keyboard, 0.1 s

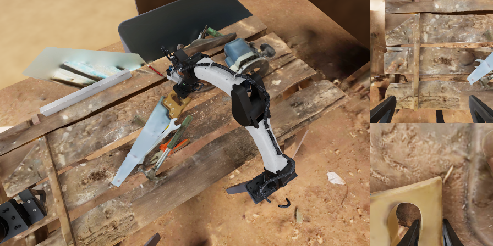R -14 765 455, -24 97 1, 69 17 70, 30. L -373 464 -9, -24 86 44, 87 0 49, 94. Camera 784, 0 92 38, 100 0 0

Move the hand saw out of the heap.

R> x30
